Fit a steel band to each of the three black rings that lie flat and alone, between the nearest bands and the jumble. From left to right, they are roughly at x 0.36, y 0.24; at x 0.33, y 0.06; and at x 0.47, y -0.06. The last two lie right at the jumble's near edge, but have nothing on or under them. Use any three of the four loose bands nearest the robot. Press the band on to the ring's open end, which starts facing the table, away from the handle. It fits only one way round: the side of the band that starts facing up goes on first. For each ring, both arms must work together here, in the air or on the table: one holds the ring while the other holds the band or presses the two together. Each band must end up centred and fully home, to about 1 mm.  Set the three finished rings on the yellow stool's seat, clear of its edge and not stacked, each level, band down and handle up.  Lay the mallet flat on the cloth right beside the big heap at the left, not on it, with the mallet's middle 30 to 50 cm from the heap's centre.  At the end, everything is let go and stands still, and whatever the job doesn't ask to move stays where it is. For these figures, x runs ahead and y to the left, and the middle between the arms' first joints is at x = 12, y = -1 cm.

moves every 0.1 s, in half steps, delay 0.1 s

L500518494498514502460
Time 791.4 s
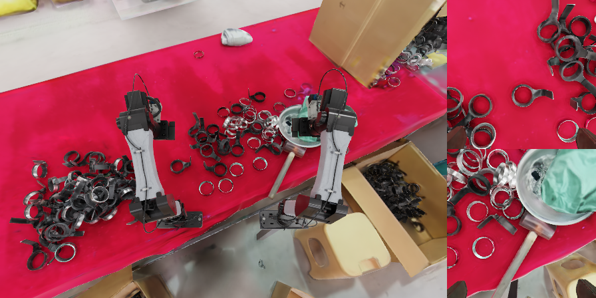C561 R577667361501588548600500500092 L438671358502591542600498500092

L501536490496528502460
L501550486498542504460
L507546486504552504472
L511544483504558504485
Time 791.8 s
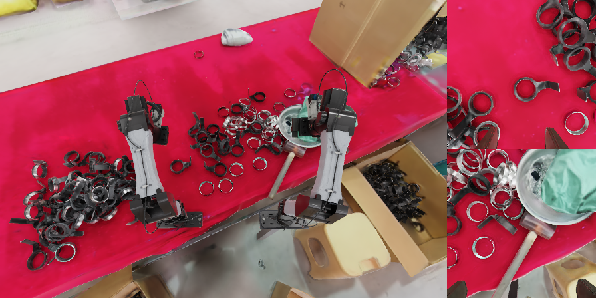C561 R577667361501588548600500500092 L437680356505593535599498490035

L513544485506562504500
L513546487506564504500
L513546487506564502500
L513546489506564502500
